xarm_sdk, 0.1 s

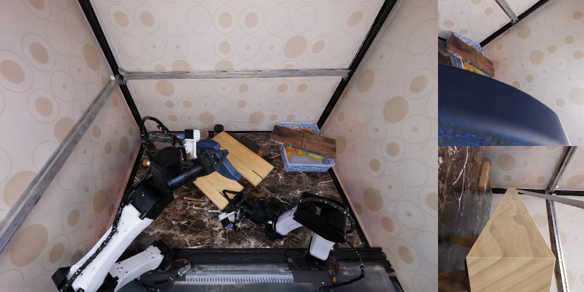R 237 47 142, 63 78 -2, -1 3 100, 19. L 231 65 433, 58 -81 -11, -40 -40 83, 28. Camera -121 74 891, 65 0 -76, -1 -100 -1
right.set_servo_cartesian([236.6, 47.3, 141.7, 90.9, 1.1, 141.1])
right.set_gripper_position(169)
left.set_servo_cartesian([230.6, 64.8, 433.4, 97.7, -33.6, 31.2])
left.set_gripper_position(254)

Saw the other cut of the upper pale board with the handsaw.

right.set_servo_cartesian([236.5, 47.2, 175.3, 88.5, 1.1, 141.1])
right.set_gripper_position(0)
left.set_servo_cartesian([215.5, 59.4, 476.7, 92.4, -37.8, 29.3])
left.set_gripper_position(0)
